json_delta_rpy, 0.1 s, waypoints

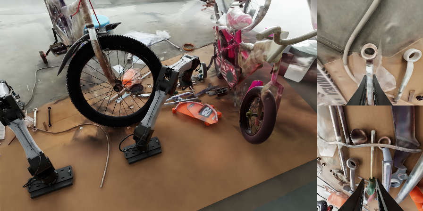R 318 -627 57, 23 2 -97, -97 12 -22, 27. L 479 381 15, 0 0 -100, -4 -100 0, 14. Camera -598 -82 989, 64 -26 -73, -37 -93 0

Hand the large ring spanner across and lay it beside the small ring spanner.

{"right": {"position": {"x": 4.9, "y": -16.7, "z": -6.5}, "rotation": {"roll": -5.6, "pitch": 0.4, "yaw": -1.3}, "grip": 0.27}, "left": {"position": {"x": -1.9, "y": -0.8, "z": 1.1}, "rotation": {"roll": -0.4, "pitch": 1.0, "yaw": -0.4}, "grip": 0.00}}
